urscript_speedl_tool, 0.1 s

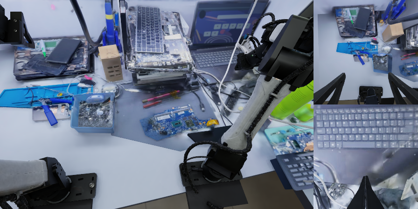R 417 492 567, -11 91 40, 97 3 22, 0. L -326 240 315, -7 89 45, 99 0 15, 94. Camera 551, 6 82 57, 100 -7 0

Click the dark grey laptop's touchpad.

speedl(in_tool([0.005, 0.005, 0.018, 0.00, 0.00, 0.00]), a=5) # right
rq_move(255) # right
speedl(in_tool([0.000, 0.000, 0.000, 0.00, 0.00, 0.00]), a=5) # left
rq_move(0) # left
